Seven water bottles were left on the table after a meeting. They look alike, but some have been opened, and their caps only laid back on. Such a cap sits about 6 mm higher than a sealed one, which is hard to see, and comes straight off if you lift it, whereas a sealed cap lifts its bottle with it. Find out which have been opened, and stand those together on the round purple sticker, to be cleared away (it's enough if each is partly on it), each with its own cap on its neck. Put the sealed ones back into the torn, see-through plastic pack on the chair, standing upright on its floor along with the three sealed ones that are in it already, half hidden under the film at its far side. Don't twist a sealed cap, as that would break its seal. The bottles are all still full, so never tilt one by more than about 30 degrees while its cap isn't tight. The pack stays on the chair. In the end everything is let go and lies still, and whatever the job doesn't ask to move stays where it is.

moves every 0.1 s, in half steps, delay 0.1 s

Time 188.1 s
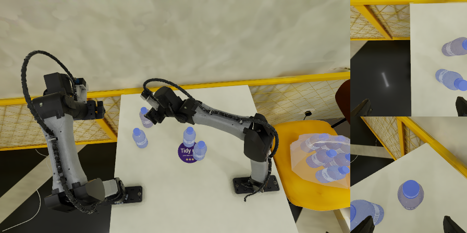C560 R466679361435563541553499585077 L415652342496589546600501508093

R508514498497500493500
R504506498
R502502497
R501500498
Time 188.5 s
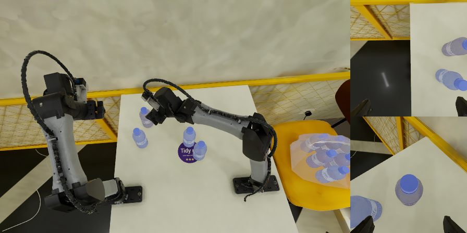C560 R467682361437566541553499585077 L415652342496589546600501508093

hold
hold
hold
R482512510499500502494
R467526522500500500494
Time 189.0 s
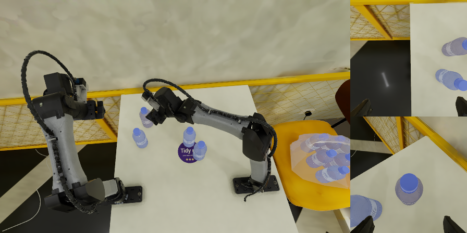C560 R467682361437566540553499585076 L415652342496589546600501508093

R446548534500500500488
R435564544500500500488
R443554538501500503488
R453536530502500504493
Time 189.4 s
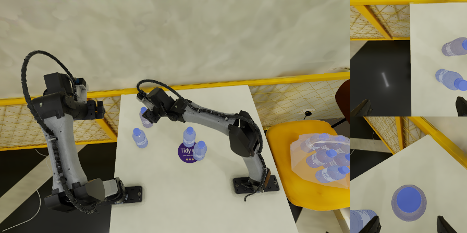C560 R459691366439568539553499585061 L415652342496589546600501508093

R474506519503500507500
R482484514506500509500
R489480510505500508500
R491484506505500508500
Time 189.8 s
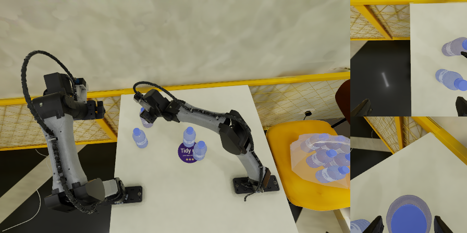C560 R456695368439569539553499585057 L415652342496589546600501508093

R493486507503500507500
R494488506504500505500
R497490505
R498492503
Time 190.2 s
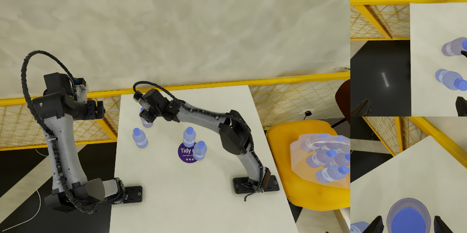C560 R455694368438567540553499585057 L415652342496589546600501508093

R499496502
hold
hold
hold
